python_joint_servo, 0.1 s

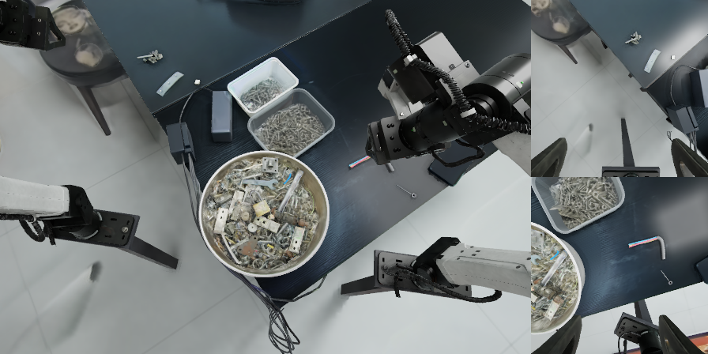R joints 44 73 84 -85 4 22, 178 -227 253, 23 14 -96, 37 -93 -4, 69. L joints 13 77 98 -85 6 12, 272 432 319, 46 0 -89, -1 -100 -1, 94. Camera -118 -46 770, 37 5 -93, 14 -99 0
right.servo_j([0.774, 1.279, 1.458, -1.482, 0.066, 0.386])
right.gripper.move(0.069)
left.servo_j([0.231, 1.341, 1.716, -1.476, 0.103, 0.215])
left.gripper.move(0.094)

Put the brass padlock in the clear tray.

right.servo_j([1.022, 1.413, 1.447, -1.413, 0.052, 0.618])
right.gripper.move(0.061)
